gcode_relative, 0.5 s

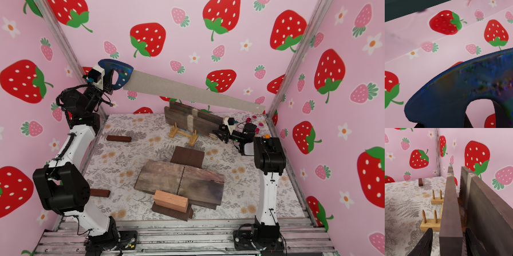R 521 -164 126, 43 90 0, 90 -43 0, 43. L 497 295 519, 80 -41 45, -15 -84 -52, 27. Camera -122 -29 871, 66 0 -75, 0 -100 0

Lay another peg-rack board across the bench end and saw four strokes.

T1 G91 G1 X9.7 Y19.9 Z-0.7 A0.0 B0.0 C0.0 S41.8
T2 G91 G1 X0.0 Y0.0 Z0.0 A0.0 B0.0 C0.0 S0.0
